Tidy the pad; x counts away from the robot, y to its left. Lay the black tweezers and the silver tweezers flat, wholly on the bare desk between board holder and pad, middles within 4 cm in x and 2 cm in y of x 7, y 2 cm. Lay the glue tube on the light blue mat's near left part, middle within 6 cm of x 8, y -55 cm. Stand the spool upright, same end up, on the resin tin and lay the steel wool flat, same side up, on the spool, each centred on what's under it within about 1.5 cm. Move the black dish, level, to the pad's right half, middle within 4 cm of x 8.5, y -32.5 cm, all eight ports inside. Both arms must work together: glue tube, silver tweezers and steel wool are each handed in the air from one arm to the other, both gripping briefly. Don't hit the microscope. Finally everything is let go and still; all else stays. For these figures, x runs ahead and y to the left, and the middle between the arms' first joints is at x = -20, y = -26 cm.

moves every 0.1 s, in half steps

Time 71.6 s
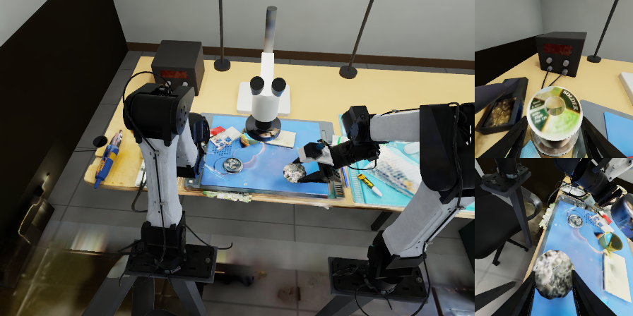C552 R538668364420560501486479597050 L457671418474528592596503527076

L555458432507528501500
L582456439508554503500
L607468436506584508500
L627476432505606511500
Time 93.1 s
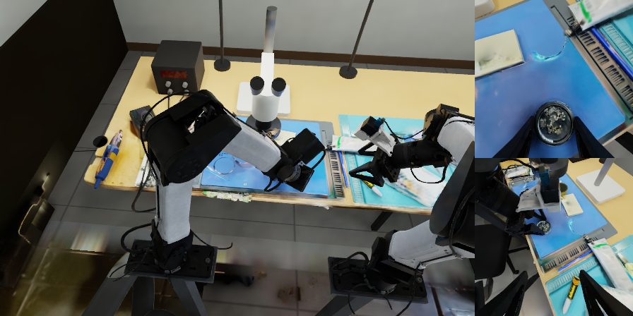C552 R572654362439571536551500586076 L539681372532582547581501442057

L510498502
L510498502
L510498502
L508498503
L508498503
L508498503
L510498502
L510498502
L508498503
L507498501
L507498501
L507498501
L507498501
L507498501
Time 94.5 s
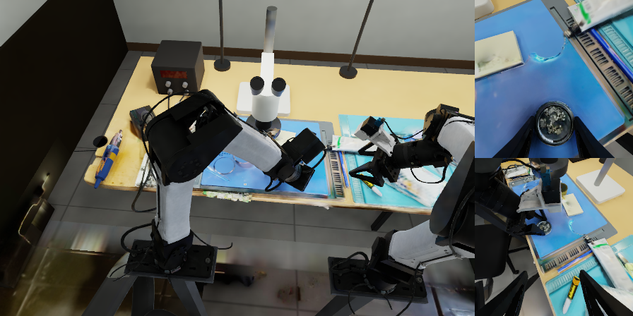C552 R572654362439571536551500586076 L540681373532582547581501442057

L504498500
L503498501
L502498499
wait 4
L502498499500500500515
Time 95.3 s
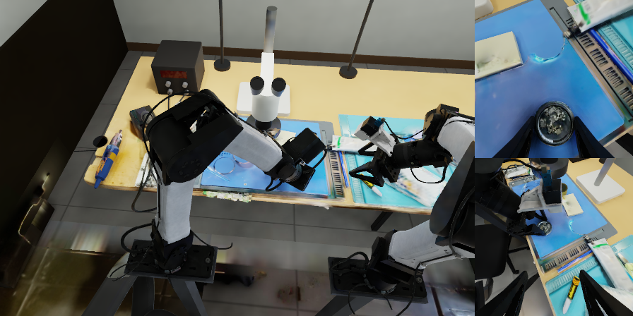C552 R572654362439571536551500586076 L540681373533582547581501442059

L502498499500500500515
L502498499500500500511
hold
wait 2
L491488495497500503500
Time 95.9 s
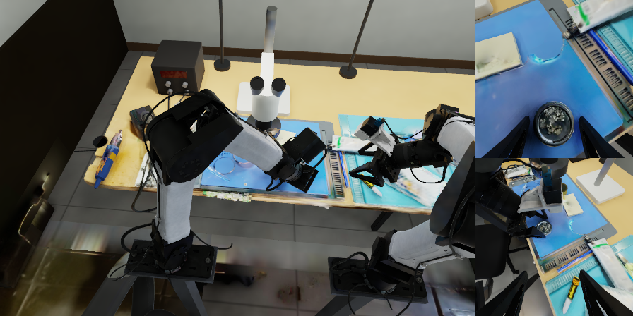C552 R572654362439571536551500586076 L541681373533582547581501442071

L483480490494498507500
L476456480496498506500
L472432471
L479422472503498497500
